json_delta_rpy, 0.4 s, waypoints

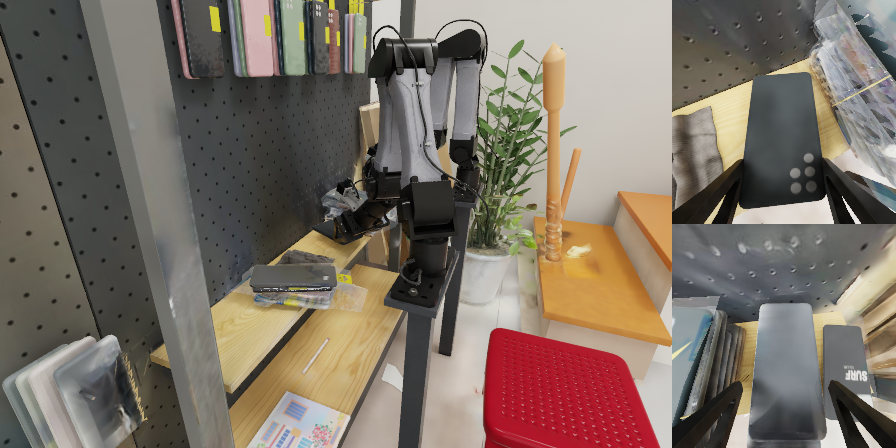R 276 -270 90, 71 -9 -70, -14 -99 0, 92. L 261 -8 45, 64 -30 -71, -44 -90 -1, 77. Camera -101 809 448, 40 -83 -39, -90 -43 -1

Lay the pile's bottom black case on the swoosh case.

{"right": {"position": {"x": -7.1, "y": 1.0, "z": -12.0}, "rotation": {"roll": 0.1, "pitch": 2.6, "yaw": 0.0}, "grip": 1.00}, "left": {"position": {"x": -7.9, "y": 62.8, "z": 40.0}, "rotation": {"roll": -0.2, "pitch": -0.1, "yaw": 13.0}, "grip": 0.72}}
